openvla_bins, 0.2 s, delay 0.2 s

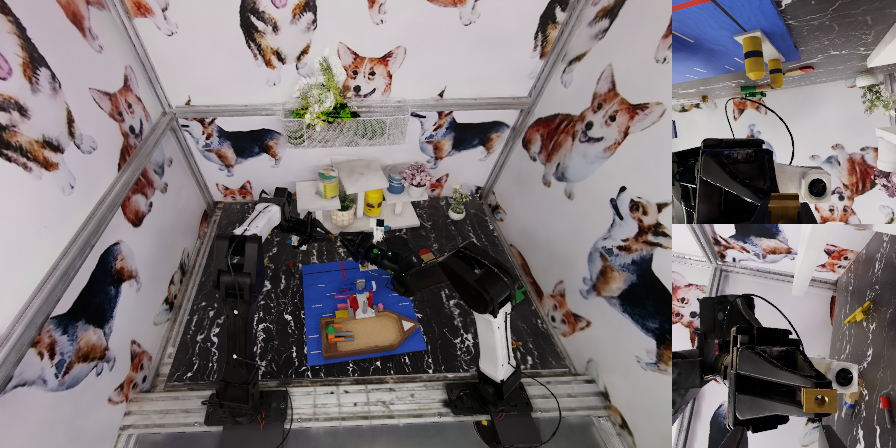R 24 45 894, -83 -42 36, 9 54 84, 34. L -24 40 924, 90 30 32, 7 -82 57, 14. Camera 863, -2 -66 -75

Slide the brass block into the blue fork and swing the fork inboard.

128 128 128 129 128 128 99 128 129 129 127 128 128 0
